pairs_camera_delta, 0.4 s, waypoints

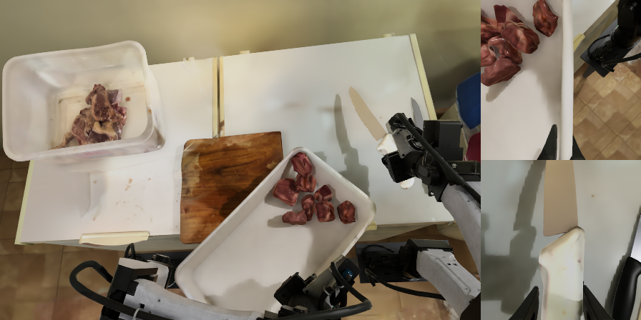R 386 -5 809, -4 -15 99, 93 -36 -2, 39. L 144 235 624, 39 -17 91, 73 66 -19, 5. Camera 901, -14 -31 -94

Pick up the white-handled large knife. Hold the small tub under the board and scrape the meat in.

R: position x=+14 y=+11 z=+25 rotation rx=-3.8 ry=-6.6 rz=+12.4 grip=-39 | L: position x=+6 y=-67 z=+15 rotation rx=+2.8 ry=+3.5 rz=+5.1 grip=-5
